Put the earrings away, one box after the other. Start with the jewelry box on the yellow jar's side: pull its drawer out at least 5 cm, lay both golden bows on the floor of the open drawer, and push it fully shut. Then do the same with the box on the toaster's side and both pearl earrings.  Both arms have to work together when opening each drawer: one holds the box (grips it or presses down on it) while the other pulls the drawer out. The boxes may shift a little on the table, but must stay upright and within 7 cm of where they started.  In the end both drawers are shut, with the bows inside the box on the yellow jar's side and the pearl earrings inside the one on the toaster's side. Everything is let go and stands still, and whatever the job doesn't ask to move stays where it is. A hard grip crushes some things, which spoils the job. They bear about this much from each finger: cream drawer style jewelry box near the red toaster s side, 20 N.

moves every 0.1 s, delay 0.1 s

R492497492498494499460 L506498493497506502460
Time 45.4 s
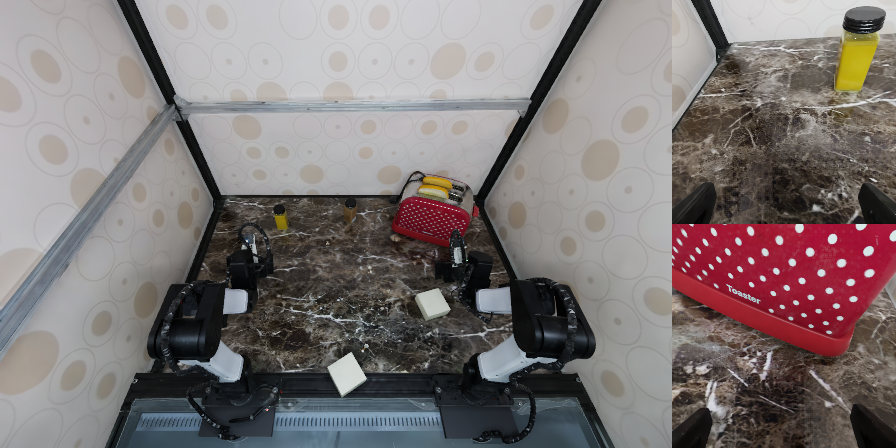C550 R597701380502550587599488505095 L428695383482549585598509515095

R484494484496488498460 L513496486494512504460
R469488469493477496462 L526493471489525507460
R456485457491467494481 L536491460485535510468
R445493445488459493490 L546497446481547512479
R439505436484455493500 L554508436477555513495
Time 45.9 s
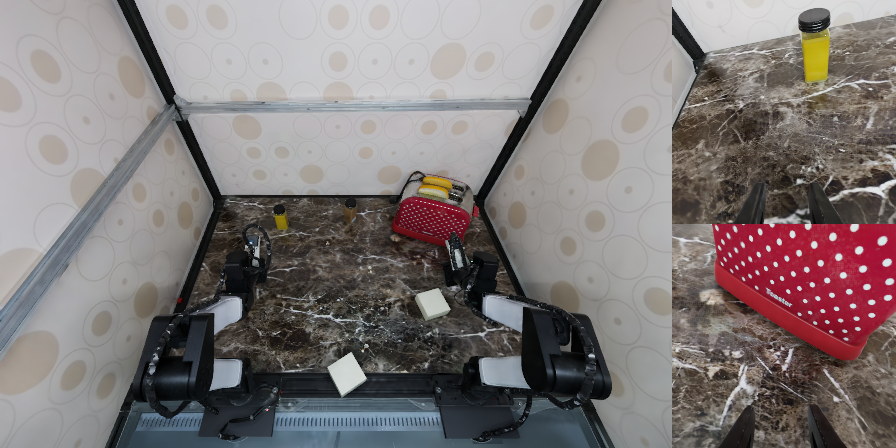C550 R590694373488552585596483524037 L435689375498553585598516493027

R433516430482452493500 L560517428474560513500
R432518427481450493500 L564517425474563513500
R434513427484450495500 L565512422478565509500
R436507428487451497500 L566508418481566505500
R438501430490452498500 L565504415483566500500
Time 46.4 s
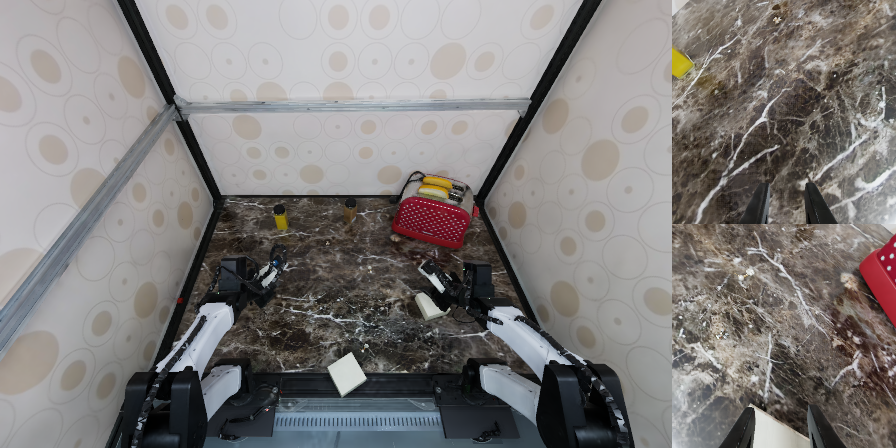C550 R567697351453568556565484574037 L454691353537575554566520427025

R440498430491452499500 L563500415485565497500
R442496432491454501500 L560498416486562493500
R444495433491455502500 L558495418486558489500
R445497433491456503500 L555494420486554485500
R446498434491457504500 L555492423486552483500
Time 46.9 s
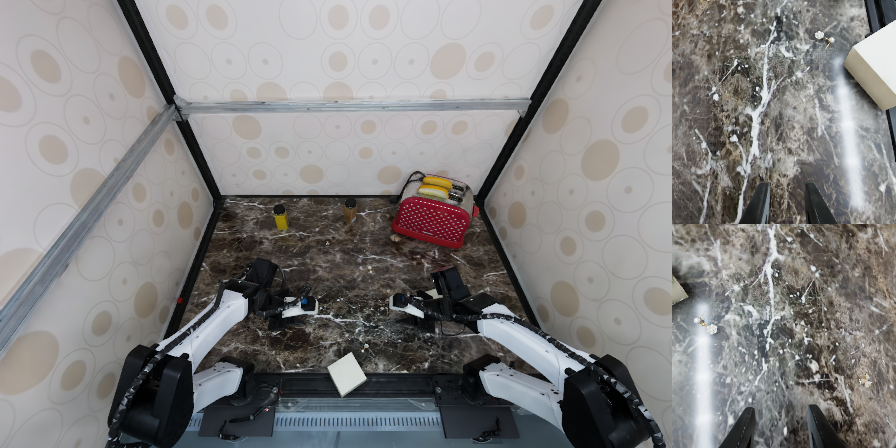C550 R543698327433573512510493599037 L477693324560580497491502400025

R452507441491459506500 L551496429486546480500
R456515449491461507500 L550500436486541478500
R467517465493470508500 L540501452488530479500
R473513476496476509500 L532501465490522481500
R481500488499485510500 L520494481494511485500
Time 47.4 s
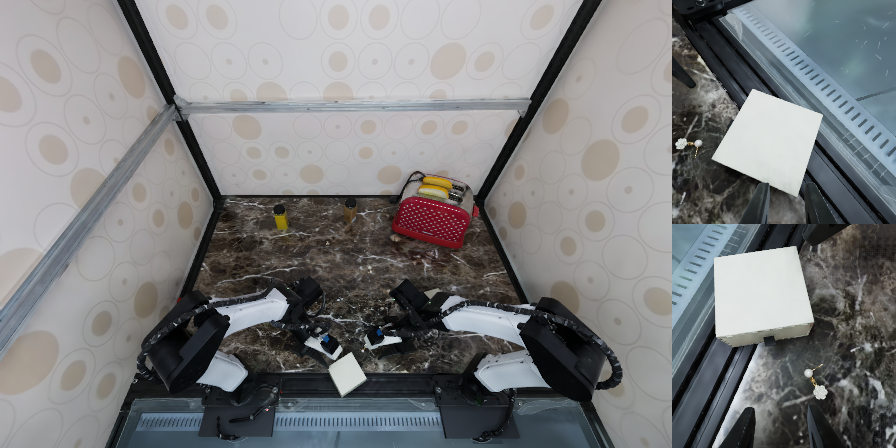C550 R528707308438572469462507592037 L495699299556565449438493422025

R485493494500490509500 L512491491495505489500
R490489496500494508500 L506490495496502492500
R493490495499496506500 L502492495495501495500
R495492494498496504500 L501493494495501497500
R496493493497497503500 L500494494495501498500
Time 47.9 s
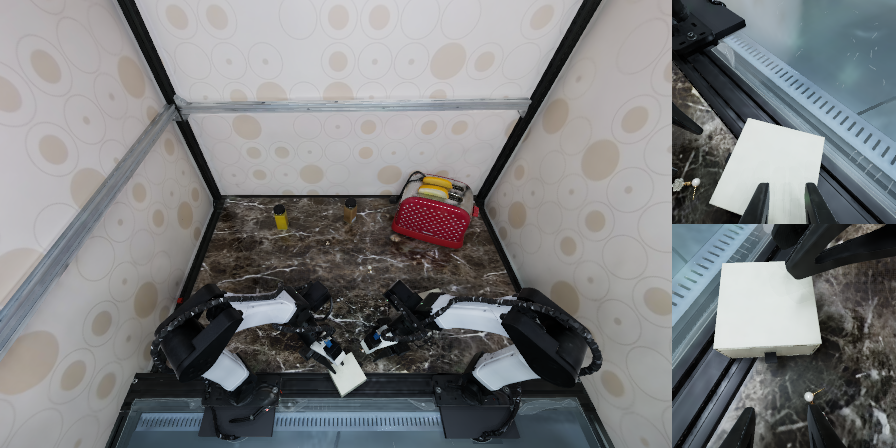C550 R524708307436569466455503589037 L499698297558559444432498427025

R497494494498497502500 L499495495495501499500
R499496495 L499497496496501500500
R500498497 L499498497
R501499498 L500498499
hold
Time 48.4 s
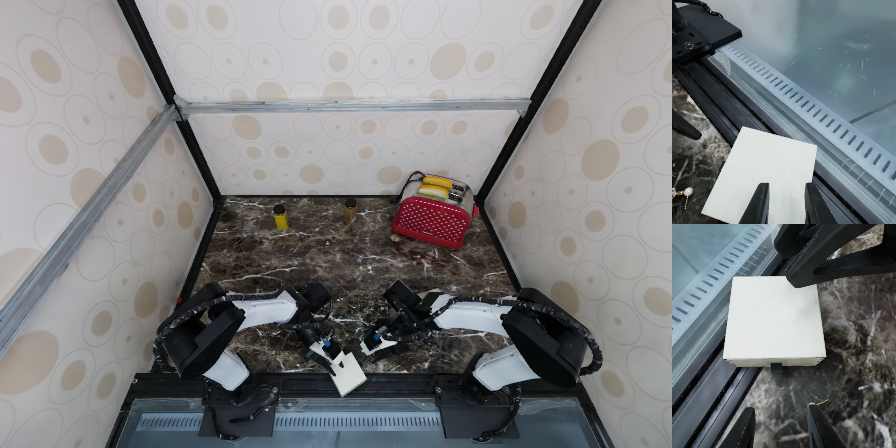C550 R523707306436567463452503588037 L498697296558556441431496428025

L501499502
L501499502
L501499502
hold
hold
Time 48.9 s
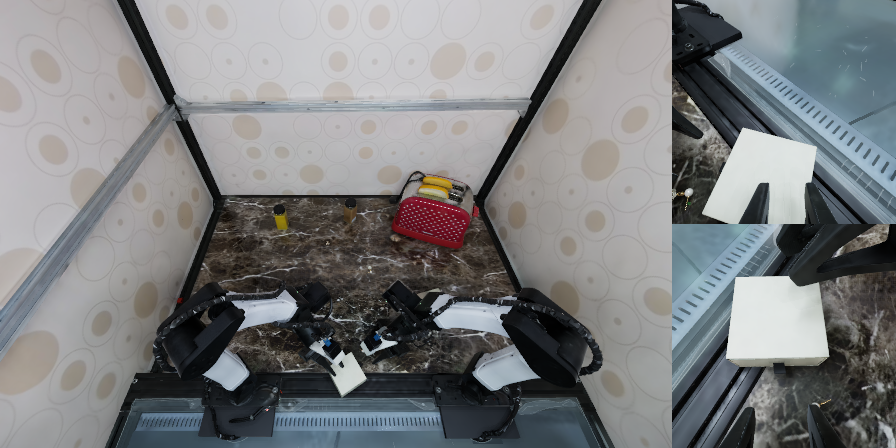C550 R523707305436567462452504588037 L498697296558556441431496428025

hold
R496506498 L501503499
R492513495500501501500 L503507498501500499500
R490517493 L504510497
R492522492498502499500 L504513496
R493519494498503498500 L503515493499500500500
R492515496499503499500 L504515493
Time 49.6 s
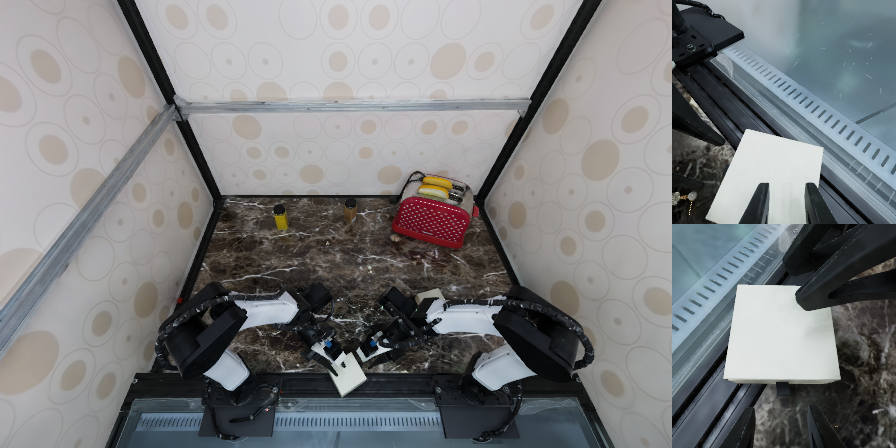C550 R519709303435565461449502586037 L500699296559556442431498428025

R493512497500504498500 L504514494
R494512497500504497500 L504512495499499499500
R498511499500504497500 L502509497
R502512501499504496500 L501506497
R504511502499504496500 L500504497
